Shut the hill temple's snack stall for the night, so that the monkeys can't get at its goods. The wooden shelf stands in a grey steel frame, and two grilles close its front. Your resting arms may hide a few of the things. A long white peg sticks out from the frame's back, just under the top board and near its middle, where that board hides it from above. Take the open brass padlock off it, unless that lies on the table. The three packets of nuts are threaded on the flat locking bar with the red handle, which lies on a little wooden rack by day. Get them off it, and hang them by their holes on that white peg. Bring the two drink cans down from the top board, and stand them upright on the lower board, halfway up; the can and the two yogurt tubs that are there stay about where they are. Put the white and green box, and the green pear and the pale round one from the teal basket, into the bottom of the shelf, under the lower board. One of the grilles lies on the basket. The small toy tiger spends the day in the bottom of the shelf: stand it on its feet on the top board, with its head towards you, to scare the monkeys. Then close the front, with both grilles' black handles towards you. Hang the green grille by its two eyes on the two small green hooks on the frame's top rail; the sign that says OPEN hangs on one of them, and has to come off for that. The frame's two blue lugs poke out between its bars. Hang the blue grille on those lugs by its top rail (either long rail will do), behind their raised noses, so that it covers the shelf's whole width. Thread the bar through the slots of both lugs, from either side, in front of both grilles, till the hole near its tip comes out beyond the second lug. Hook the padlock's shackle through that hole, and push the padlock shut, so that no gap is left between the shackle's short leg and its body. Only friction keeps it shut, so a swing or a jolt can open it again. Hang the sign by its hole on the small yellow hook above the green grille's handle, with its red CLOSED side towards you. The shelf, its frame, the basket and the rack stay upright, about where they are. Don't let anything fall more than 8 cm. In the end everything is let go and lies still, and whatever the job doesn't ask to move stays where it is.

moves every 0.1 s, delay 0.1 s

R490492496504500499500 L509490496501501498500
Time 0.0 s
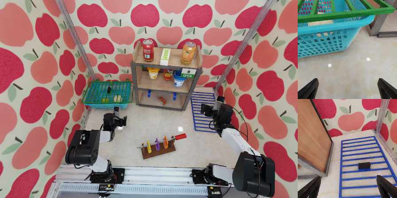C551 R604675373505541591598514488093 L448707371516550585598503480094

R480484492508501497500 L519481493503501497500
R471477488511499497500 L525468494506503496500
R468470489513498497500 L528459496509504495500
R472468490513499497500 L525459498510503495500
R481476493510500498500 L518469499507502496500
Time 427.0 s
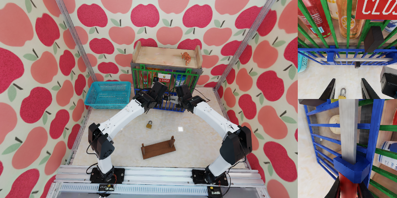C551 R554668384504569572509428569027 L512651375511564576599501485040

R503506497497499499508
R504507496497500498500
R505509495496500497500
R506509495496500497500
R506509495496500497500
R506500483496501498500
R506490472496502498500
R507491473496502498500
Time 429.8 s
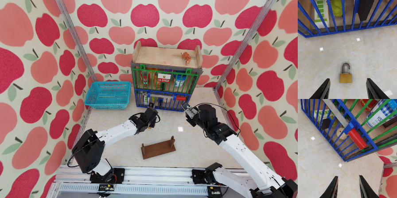C551 R562660352479554581569450552035 L505691355521575563595501468057

R517523473496508516500 L489530480496503501500
R517523471496509519500 L490528481496503501500
R518526469496510521500 L494516487498502500500
R517528469496510522500 L497507491
R516528471495510522500 L500500495
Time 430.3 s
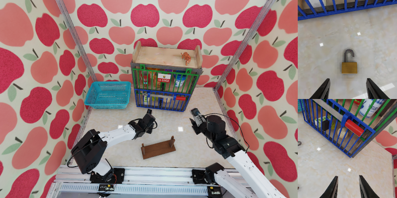C551 R567663342475547585584467543035 L501703349519579558594502466057

R515528475495509519500 L499499495
R512526480494507515500 L498500495
R510527482494506513500 L498501494
R509527484494506511500 L498501494
R509527484495506510500 L498501494
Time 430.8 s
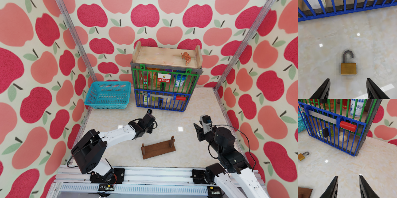C551 R572663334472535589593488534035 L501702349520579558594502465057

R508526489494504506500 L498501494
R508524491494504504500 L497501494
R508521493494504502500 L498501494
R507519493496503502500 L498501495
R508519493496504502500 L499501496
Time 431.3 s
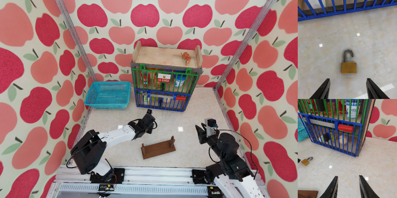C551 R573663330472529592595497530035 L501702349520579558594501465057

R508521494495503501500 L498502496
R506523496494503499500 L498501496
R505525497493502498500 L498501496
R504526498493502498500 L498501496
R505526498493502497500 L498502496
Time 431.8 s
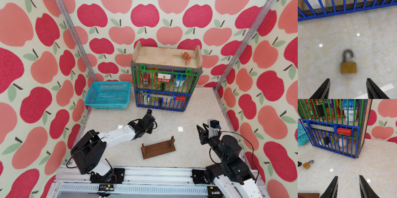C551 R574661329473526593596500528035 L501702349521579558594501465057

R505525498493502497500 L498502496
R505525498493502497500 L499501497
R505525498493502497500 L500500498
R505525498493502497500 L500500498
R505525498494502497500 L500500498
R504525498494501497500 L499500498
R504525498494502497500 L499500498
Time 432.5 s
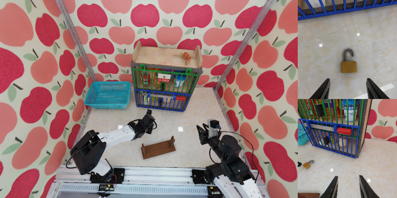C551 R574661329473526593596500528035 L501702348521579558594501465057

R504524498494501497500 L499501498
R504524498494502497500 L499501498
R505524498494502497500 L499501498
R504524498494501497500 L499501498
R504524498494501497500 L499501498
R504524498493501497500 L499501498
R504524498493501497500 L499501498
R504524498494501497500 L499501498
R504524498494501497500
R504524498494501497500
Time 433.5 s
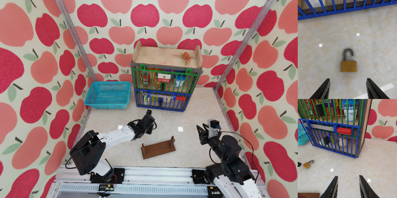C551 R574661329473526593596501528035 L501702348521579558594501465057

R504524498494501497500
R504524498494501497500
R503524498494501497500
R503524498494501496500
R503520498494501497500
R504516498495501497500
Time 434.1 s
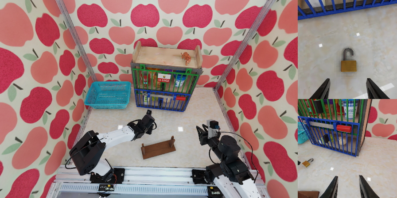C551 R574664329473528592596501528035 L501702348521579558594501465057

R504515499496502497500
R503515499496501497500
R503514499496501497500
R503514499496501497500
R503514499496501497500 L501510508500498499500
R503514499496501498500 L502518515501497499500
R503514499496501498500 L502522516500496499500
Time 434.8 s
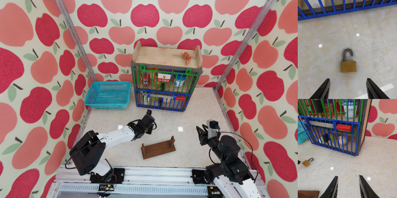C551 R574664329473528592596501528035 L502702349522577559594500465057

R503514499496501497500 L501528514499497501500
R503514499496501497500 L500526511498497501500
R503514499496501497500 L501523510
R503514499496501497500 L501521508
R503514499496501498500 L500519507
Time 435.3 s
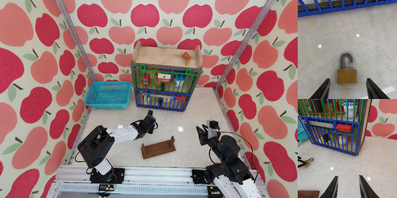C551 R574664329473528592596501528035 L503709352521578559594500466057

R503514499496501498500 L499518506
R503513499496501498500 L498518505
R502512499497501498500 L497519504
R502512499497501498500 L497520503498499502500
R502511499497501498500 L496519502
